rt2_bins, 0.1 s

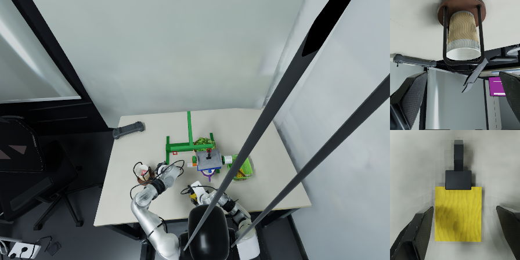R 265 19 22, 45 28 -85, 52 -85 -1, 66. L 362 241 150, 37 64 -67, -86 50 1, 77. Camera -59 41 1023, 62 -3 -78, -6 -100 -1

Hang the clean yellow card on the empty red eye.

0 131 112 129 129 126 129 50 124 118 124 126 128 122 34
